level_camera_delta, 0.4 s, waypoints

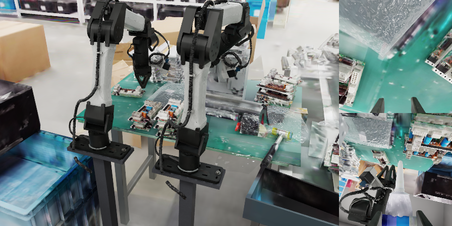R 102 393 1053, -59 71 39, -35 21 -91, 37. L -109 539 1202, 0 100 2, 20 2 -98, 29. Camera 638, 0 49 87, 100 0 0

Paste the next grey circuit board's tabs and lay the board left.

R500500500500500500498 L555475399509422486501
